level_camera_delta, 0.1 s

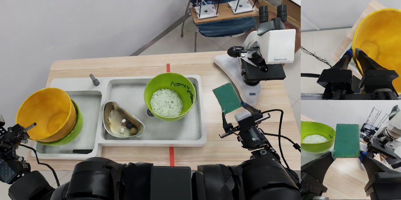R 226 660 278, -26 21 94, 90 -30 31, 55. L -548 664 216, -34 74 59, 83 -6 55, 5. Camera 864, -8 90 43, 100 9 0

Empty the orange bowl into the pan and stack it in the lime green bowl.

R500500500500500500458 L500508501501500500495
